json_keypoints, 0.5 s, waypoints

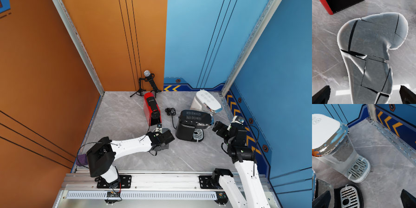R 258 -354 208, 82 -22 -53, -42 -87 -27, 95. L 222 43 76, 48 -4 -88, -11 -99 -2, 95. Camera -123 45 896, 63 1 -78, 1 -100 -1
{"right": {"points": [160.1, -326.7, 271.6, 282.0, -303.8, 223.4, 234.2, -403.4, 192.2]}, "left": {"points": [164.1, 47.7, 181.7, 215.4, -14.0, 75.6, 227.9, 100.1, 77.4]}}

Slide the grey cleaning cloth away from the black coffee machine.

{"left": {"points": [188.9, 56.4, 131.2, 242.2, -5.3, 26.1, 251.8, 109.0, 26.5]}}
